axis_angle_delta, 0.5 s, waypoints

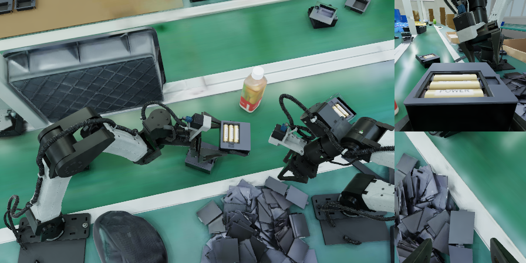R 97 -234 96, -5 54 -84, 80 -48 -36, 63. L 187 -75 118, -16 -99 -1, -99 16 1, 83. Camera -148 7 884, 43 -1 -90, -7 -100 -2

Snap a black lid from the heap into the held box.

right position: -1.6 -0.7 -2.6; rotation: 0.58 0.58 -0.58 7.8; gripper: 6.2
left gripper: 6.0
